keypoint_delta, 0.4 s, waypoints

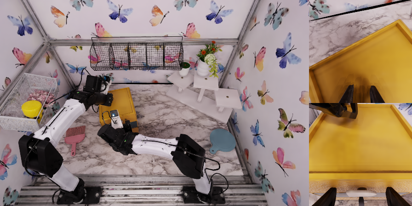R -187 701 421, -22 45 87, 97 -2 25, 68. L -251 656 553, 17 76 63, 97 0 -26, 21. Camera 893, 0 78 62, 100 0 0

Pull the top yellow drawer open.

R500500507501499498491501498 L497526498492507492501507489
